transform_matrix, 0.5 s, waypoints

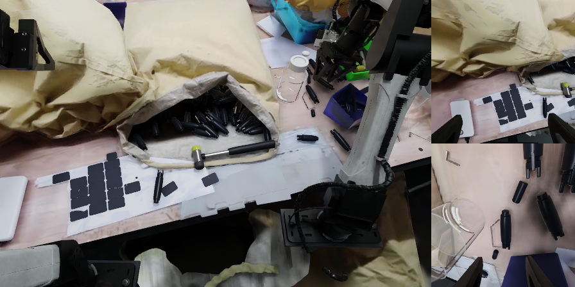R 387 -405 71, -5 28 -96, -3 -96 -28, 48. L 280 253 307, 48 -9 -87, -18 -98 0, 94. Camera -83 16 553, 53 -12 -84, -20 -98 1
right matrix: 0.998 -0.033 -0.048 0.387 -0.018 -0.960 0.281 -0.405 -0.055 -0.279 -0.959 0.071; gripper: 0.048
left matrix: 0.857 -0.185 0.481 0.280 -0.162 -0.983 -0.089 0.253 0.489 -0.002 -0.872 0.307; gripper: 0.094

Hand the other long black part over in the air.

right matrix: 1.000 -0.021 -0.011 0.397 -0.017 -0.964 0.265 -0.409 -0.016 -0.265 -0.964 0.068; gripper: 0.049
